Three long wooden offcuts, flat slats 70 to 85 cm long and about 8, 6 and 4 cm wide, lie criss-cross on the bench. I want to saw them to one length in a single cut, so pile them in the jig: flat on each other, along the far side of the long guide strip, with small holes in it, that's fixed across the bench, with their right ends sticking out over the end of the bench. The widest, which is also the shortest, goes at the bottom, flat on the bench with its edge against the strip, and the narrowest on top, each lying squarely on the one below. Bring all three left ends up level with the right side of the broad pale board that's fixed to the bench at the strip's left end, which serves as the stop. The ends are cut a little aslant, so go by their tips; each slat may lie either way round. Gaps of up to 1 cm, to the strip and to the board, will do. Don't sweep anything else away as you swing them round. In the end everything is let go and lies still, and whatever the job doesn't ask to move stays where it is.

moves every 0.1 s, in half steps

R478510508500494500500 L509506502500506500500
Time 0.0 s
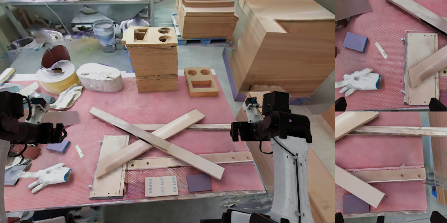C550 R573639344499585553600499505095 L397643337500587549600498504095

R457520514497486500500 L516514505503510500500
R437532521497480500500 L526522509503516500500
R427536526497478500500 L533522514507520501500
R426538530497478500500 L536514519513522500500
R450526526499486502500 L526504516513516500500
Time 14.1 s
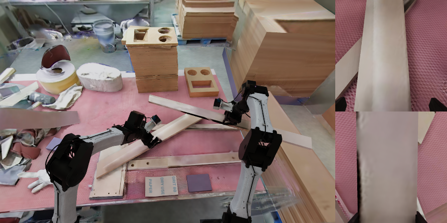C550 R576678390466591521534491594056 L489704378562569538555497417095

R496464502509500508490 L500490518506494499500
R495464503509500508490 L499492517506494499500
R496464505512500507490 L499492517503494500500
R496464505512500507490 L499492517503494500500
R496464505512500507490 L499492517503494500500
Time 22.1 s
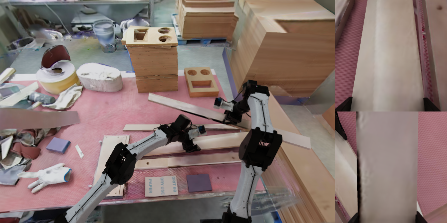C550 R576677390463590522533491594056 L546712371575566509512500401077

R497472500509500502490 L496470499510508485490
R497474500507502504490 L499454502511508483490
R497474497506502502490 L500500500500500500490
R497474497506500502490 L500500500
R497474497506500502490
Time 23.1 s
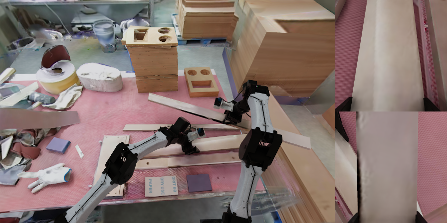C550 R576677390463590522533491594056 L546716370575566508512499401077

R497474497506500502490 L475498495
R497474497506500502490 L468498495
R497474497506500502490 L468498495
R497472500509500502490 L463498495
R497472500509500502490 L460498495495500503490
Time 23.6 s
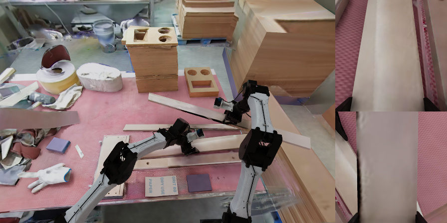C550 R576677390463590522533491594056 L545716370577564510512501401077

R497474500509500502490 L455500495493500505490
R497474497506500502490 L451500496493500505490
R497474497506500502490 L450498498493500505490
R497474497506500502490 L450498498492500506490
R497474500507500504490 L456498500494500508490
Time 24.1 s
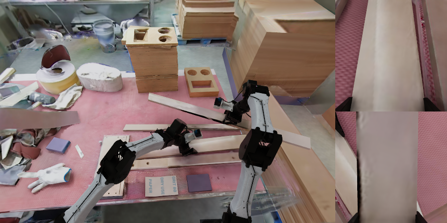C550 R576677390463590522533491594056 L542716369577563510512501401077

R497474500509500502490 L462498500494500508490
R497474500509500502490 L462498500494500508490
R498474499506502502490 L462498500494500508490
R497474497506502502490 L462498500494500508490
R497474497506500502490 L462498500494500508490
R497474497506500502490 L462498500494500508490
R498474499507500504490 L467498502495500506490
R497472500509500502490 L472496503496500505490
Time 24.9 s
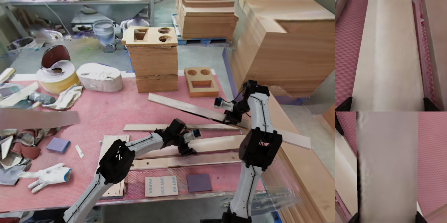C550 R576677390463590522533491594056 L541716369577563510512500401077

R497474500509500502490 L472496503495500506490
R498474499506500502490 L472496503495500506518
R497474497506500502490 L472496503495500506518
R497474497506500502490 L472496503495500506517
R497474500509500502490 L492500488
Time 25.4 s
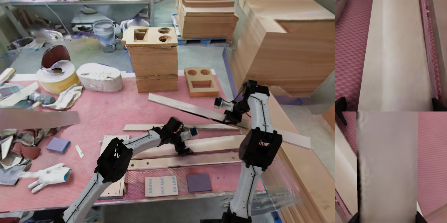C550 R576677390463590522533491594056 L536717370575566509513498401094

R497474500509500502490 L506494489
R497474500507500504490 L510490490
R497474497506500502490 L513482490499504494500
R497474497506500502490 L517474488495504491500
R497474497506500502490 L511472486485506487500
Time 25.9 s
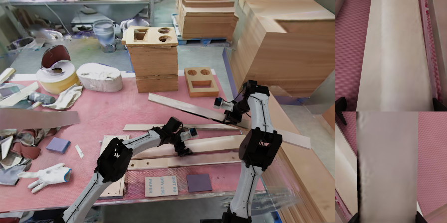C550 R576677390463590522533491594056 L536717370575566507512497401094

R497474500509502502490 L507470485473508486500
R497472500509500502490 L504470485466508485500
R498474499506500502490 L506474487463508485500
R497472497506500502490 L505498481463506488500
R497472497506500502490 L505524475464506494500
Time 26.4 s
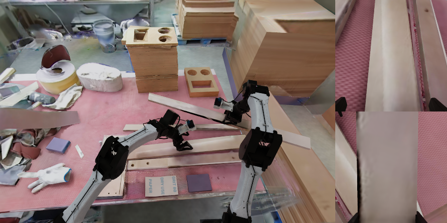C550 R576678390463590522533491594056 L535708370580560496510481402094

R497472500509502502490 L507536472471506497500
R497472500509500502490 L511530478481506498500
R497472500509500502490 L514520483490504497500
R497474497506500502490 L516514490494504495500
R497474497506500502490 L516512493495502496500
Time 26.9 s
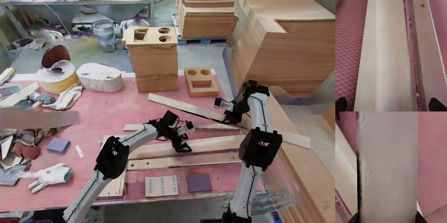C550 R576678390463590522533491594056 L534710368579561491509473404094

R497474497506500502490 L516514493495502496500
R497472500509500502490 L516512493497502495500
R497472500509500502490 L516512493497502495500
R497472500509502502490 L516514493497502495500
R497474497506500502490 L516512493497504495500
R497474497506500502490 L516514493497504495500
R497474497506500502490 L516514493498504496500
R497472500509500502490 L515514494
R497472500509500502490 L515514494
R497472500509500502490 L515514494
R497474497506500502490 L515514494
R497474497506502502490 L515514494
R497472497506500502490 L517512496
R497472500509500502490 L517512496
R497472500509500502490 L517512496
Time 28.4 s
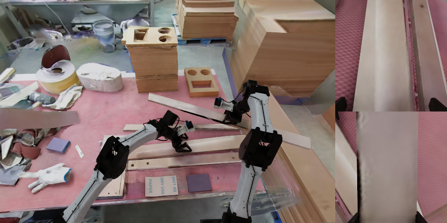C550 R576678390463590522533491594056 L534710368579560490509472404094

R497472500509500502490 L515516494
R498474499506500502490 L515516494
R497474497506500502490 L514516493
R497474497506500502490 L515510494
R497474500507502501490 L515510494
R497474500507502501490 L515510494
R498474499507500501490 L518514494497502495500
R498474499506500502490 L520520491498502493500
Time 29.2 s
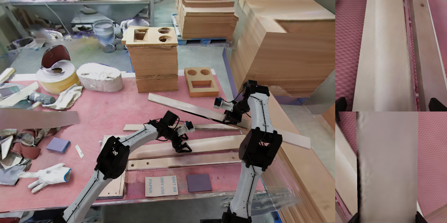C550 R576678390463590522533491594056 L534711368579560490509472404094

R497474497506500502490 L523520491498504493500
R498474499507500501490 L524522489498504493500
R497474500507500501490 L525528482497504495500
R498474499507500501490 L525524482498504493500
R498474499507500501490 L523520478498504493500
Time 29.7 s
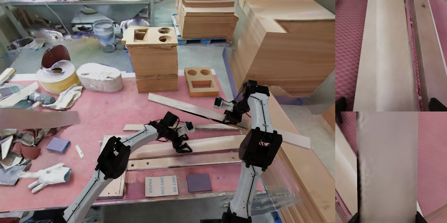C550 R576677390463590522533491594056 L535713368580559490509471405094

R498474499507500501490 L522518474497504495500
R498474499507502501490 L522512474
R498474499506502502490 L520510470
R497474497506500502490 L518510463
R497474497506500502490 L517510460
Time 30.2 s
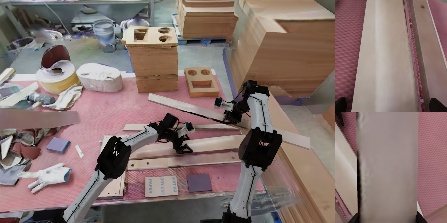C550 R576677390463590522533491594056 L536713368582556490507473404094

R498474499507500501490 L518510456495502503500
R498474499507500501490 L518510456495502503500
R498474499507500501490 L517510457495500503500
R498474499507500501490 L515510456492502504500
R498474499507500501490 L518508450492502504500
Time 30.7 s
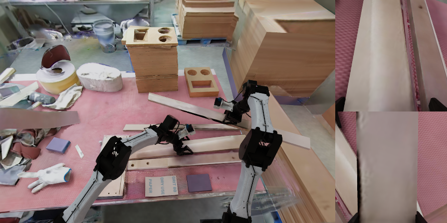C550 R576677390463590522533491594056 L536714366583556492508475404094

R498474499507502501490 L517508447491502505500
R498474499506502502490 L518508443491504505500
R498474499506500502490 L518508437488506505500
R498474496506500502490 L519506436486506504500
R498474499507500501490 L519506430483506504500
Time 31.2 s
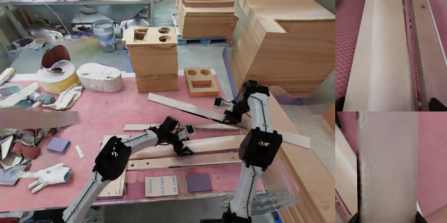C550 R576677390463590522533491594056 L537714366583556496510478403095

R497474500507500501490 L521506424483508504500
R498474499507500501490 L521506424483510504500
R498474499507500501490 L522504420483510504500
R498474499507500501490 L523504415482512503500
R498474499507502501490 L523506418482512503500
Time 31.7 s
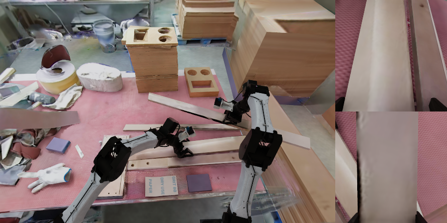C550 R576677390463590522533491594056 L537714364582557497512478403095

R498474499506502502490 L525506419483512502500
R497474497506500502490 L526506415483512502500
R497474497506500502490 L526504415482512503500
R498474499507500501490 L526504415482512503500
R498474499507500501490 L523504418482514503500
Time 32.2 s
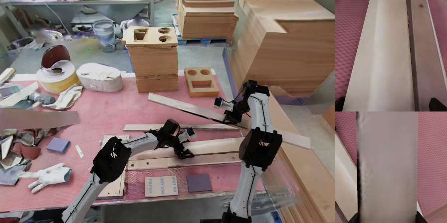C550 R576677390463590522533491594056 L537714363582557498513478403095

R498474499507500501490 L523504421482514503500
R498474499507500501490 L522506422482514503500
R498474499507502501490 L522506422482514503500
R498474499507502501490 L522506422482514503500
R498474499506500502490 L522506422482514503500
R498474496506500502490 L522506422482514503500
R498474496506500502490 L521504430483514502500
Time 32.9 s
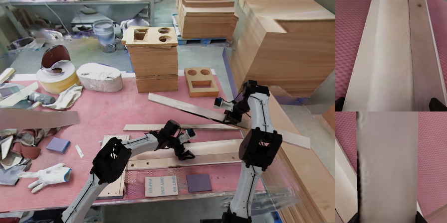C550 R576677390463590522533491594056 L537714362582557499513478403095

R498474499507500501490 L519504438484514500500
R498474499507500501490 L518504437484516500500
R498474499507500501490 L510500459489510501500
R498474499507500501490 L505498481493506499500
R498474499507500501490 L488476495500504500500
R498474499507500501490 L474454510507502501500
R498474499506500502490 L473452511509502502500
R497476497506500502490 L454434509510500503500
R498478499 L440426507512498502500
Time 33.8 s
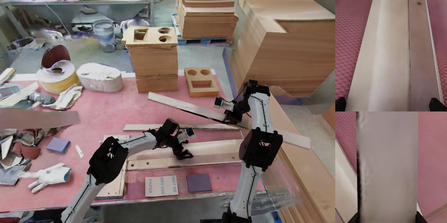C550 R576677390462590523534490594056 L533711360580561499515479403095

R498480499 L431420508514496501500
R498482499 L422424516517492501500
R498484499 L416434530522486502500
R498484499 L401452538521482506500
R498484499 L424464549520482504500
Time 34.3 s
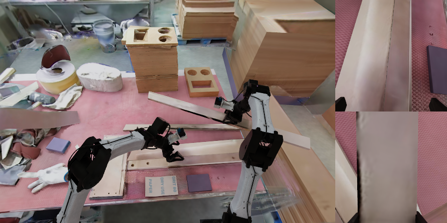C550 R575676390462590523534490594056 L519701353577564498516478404095

R498484499 L423466550522480505500
R500484500 L418466547522480508500
R500484500 L402464541521478509500
R500486500 L424460549523480506500
R499486502 L421460549522480508500
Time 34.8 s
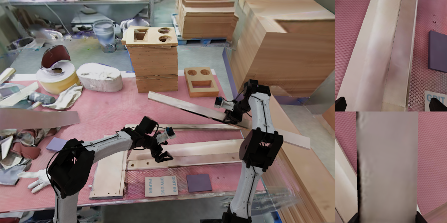C550 R575676390462590523534490594056 L506698352573568504524480405095

R499486502 L418466544521480509500
R500488500 L399472539518478512500
R500488500 L416472542520480511500
R492498491503496500490 L416468542520480511500
R485510480500490500490 L413472537518480512500
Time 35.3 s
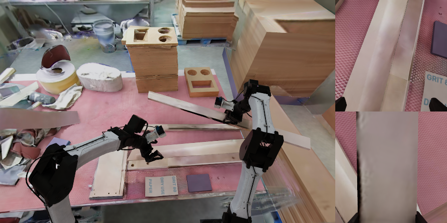C550 R575676389462590523533490594056 L493694350568572510532482407095

R482520472497486500490 L397474532517478514500
R484516482500488500490 L414474538517480511500
R479530475500482500490 L416472537518482512500
R469542465499476502490 L410476535517482514500
R461552453496468502490 L393478529514478517500
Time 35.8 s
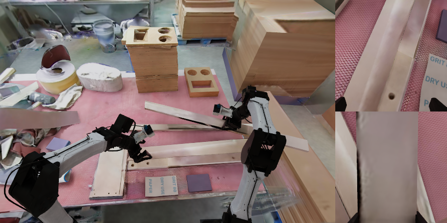C550 R573682382460590516526494596056 L478691349563576515541484410095

R465538464497472500490 L412478532514482514500
R463540467497470500490 L413476530514482514500
R462542461499470502490 L409480526513482516500
R458552447494468501490 L390480524512480517500
R466542457494474501490 L410480527513482516500
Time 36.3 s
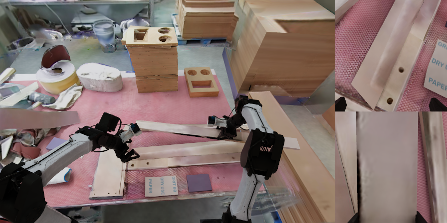C550 R567691373458590506509498600056 L464687348557580520549487414095

R466544459494472501490 L411480523513484516500
R469546459496472499490 L407482519510484519500
R465556445493470499490 L390480518509480520500
R471544453493476499490 L408482521512484517500
R481538469496482499490 L411482517510486516500
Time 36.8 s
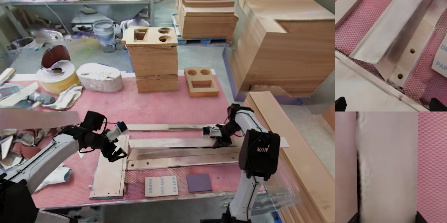C550 R562699366457590497495501600056 L451684347551583524556489418095

R493530486498490499490 L414484517509486518500
R495528491498494499490 L410484519509484518500
R495528488497494497490 L418482521510486516500
R494528485496496499490 L430480523513490516500
R494524482493496499490 L444480527514492514500
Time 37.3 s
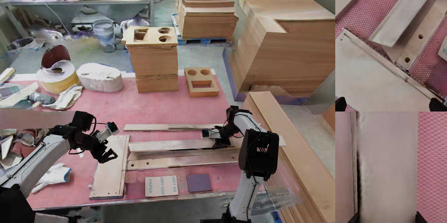C550 R561703367457590499491497600056 L440683344546586523562488422095

R494518482493496499490 L449480528514492514500
R494514482491496498490 L451478532515492513500
R492514481490496500490 L449476533515490513500
R494512479490496500490 L448474535517492511500
R494514479490496500490 L449472533517492511500
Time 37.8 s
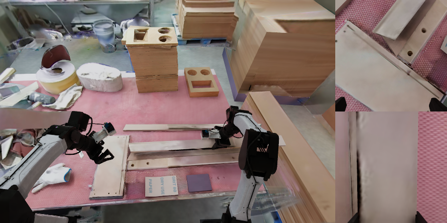C550 R562704367457590500491496600056 L436683343543587523563488423095

R494512479490496500490 L449472533517492511500
R494512479490498500490 L455474533517492511500
R494514479490498500490 L459476534517494511500
R494514479490498500490 L464478535517494511500
R494512479490498500490 L465478536517494511500
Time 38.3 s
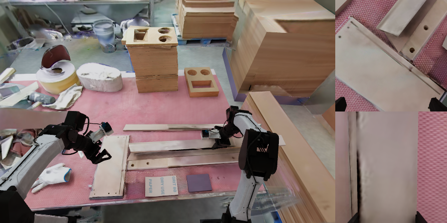C550 R562704367457590500491495599056 L434682342543587523564489424095

R493512476488498498490 L467478537517494511500
R493512476488498498490 L467478537517494511500
R493512476488498498490 L467478537517494511500
R493512476488498498490 L468480536517494511500
R493512476488498498490 L468480536518494510500
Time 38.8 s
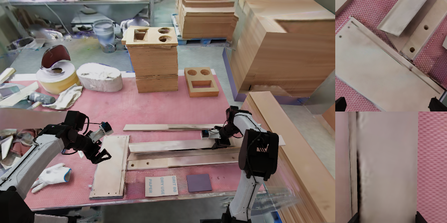C550 R561704367457590500491496599056 L434682342542588523564489424095

R495512478490498500490 L468480536518494510500
R497510482490498500490 L468480536518494510500
R501508486493500499490 L470482537518494510500
R502506488493500499490 L470482537515494510500
R502506491494500498490 L474482535516494508500
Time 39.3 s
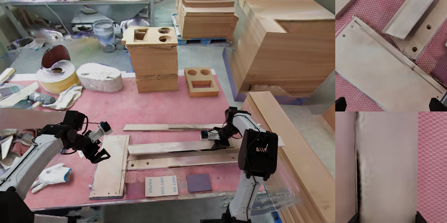C550 R560704366457590498490497599056 L433681343541588524565491424095

R502506491494500498490 L478482533515496507500
R502506491 L479486529513496506500
R502506491 L479486529513496506500
R502506491 L479486529513496506500
R502506491 L479486529513496506500
R502506494 L480486530513496506500
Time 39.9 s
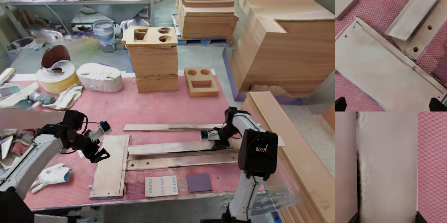C550 R560704365458590497490499599056 L432681343541588525565491424095

R501506496 L482486529512496507500
R501504498 L482486529513496506500
R501504498 L482486529513496506500
R501504498 L482486529513496506500
R501504498 L482486529513496506500
R501506498 L482486529513496506500
R501504498 L484486526511496506500
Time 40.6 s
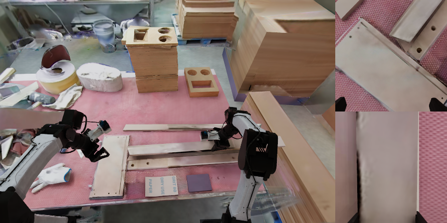C550 R561704365458591496490499599056 L431680345539588528566494425095

R501504498 L489490520509498505500
R501504498 L494496511
R501504498 L496500505
R501504498 L496502502
R501504498 L496500502
R500504500
R501516498494500501490
R501528498492498501490
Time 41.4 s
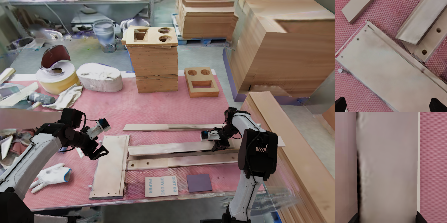C550 R561705364458591496490500599056 L430679347538587530566497425095

R501538498490498500490
R502542501489498501490
R502538504490498500490
R502534507493498499490
R503536505494498498490
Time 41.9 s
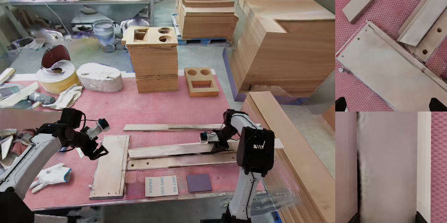C550 R561709364458590490489506599056 L430679347538587531566497425095

R506540502494498495490
R510548500492496494490
R514556496492496491490
R514556496492496491523
R514554496492496491523
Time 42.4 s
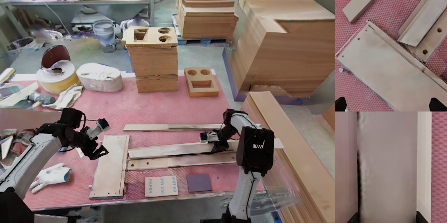C550 R561709364458590489489507599067 L430679347538587531566498425095

R514554496492496491521
R514550493492496491500
R512550492492496491500
R512550492492496491500
R512528495492496491500
R512506495492496491500
R504478511495498491500
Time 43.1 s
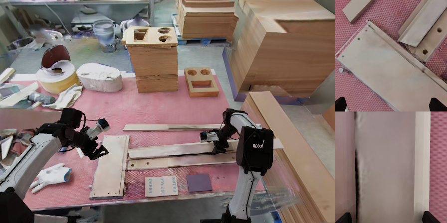C550 R561708365459591489489507599077 L430679347538587531566498425095

R494454529496500489500
R479468548500500487500
R470494556500504484500
R467526556497506482500
R469540560495510481500
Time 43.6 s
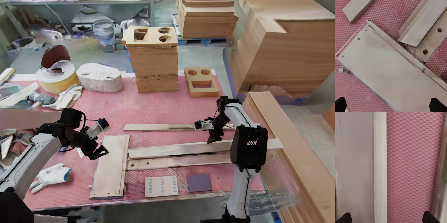C550 R554699377464593495488500599077 L430679347538587531566498425095

R471536570501510480500
R473530574504512480500
R476528571504512480495
R481532564502512481495
R488536552500512482500
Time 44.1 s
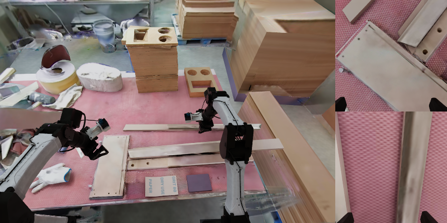C550 R545698391471596504491494599073 L430679347538587531566498425095

R493538541498510483500
R499538533497508485500
R504538521496506486500
R506538518496506486500
R506538515495506488500
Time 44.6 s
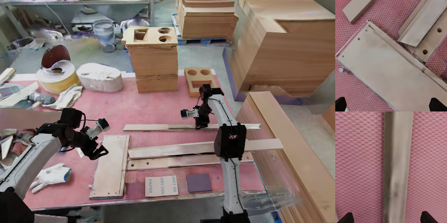C550 R542698396475597506493492599073 L430679347538587531566498425095

R504538521496506489500
R502538520498504490500
R502540517496504489500
R502540517496504489500
R503540518498504490500
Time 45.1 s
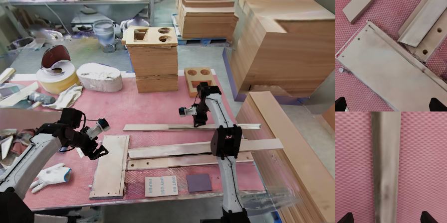C550 R540697400477597508495490599073 L430679347538587531566498425095

R508542509495504491500
R510540503495504491500
R512538505496504492500
R511540506496502492500
R509538508498502493500
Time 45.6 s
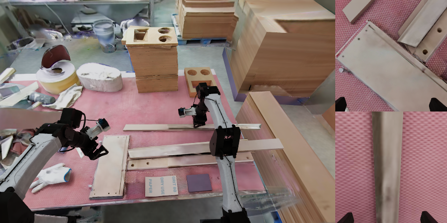C550 R540699400478597506495493600073 L430679347538587531566498425095

R510532510501502493500
R510532510501502493500
R510530513501502493500
R509522518504502493500
R509520518505502494500
